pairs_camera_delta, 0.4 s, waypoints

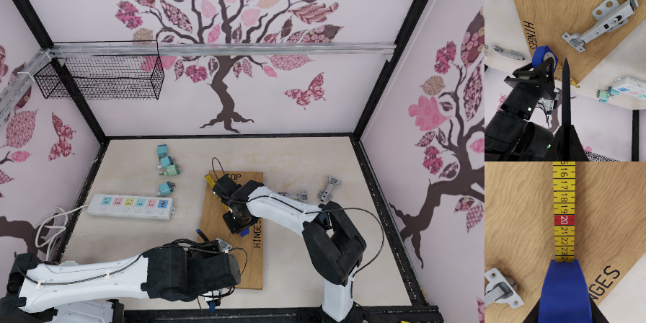R -6 208 883, -6 48 88, 86 -42 29, 30. L -85 222 694, 12 -9 99, -95 27 14, 8. Camera 883, -1 -63 -77

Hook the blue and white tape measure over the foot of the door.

R: position x=-9 y=+8 z=+14 rotation rx=+0.6 ry=-2.8 rz=+1.5 grip=-30 | L: grip=-8
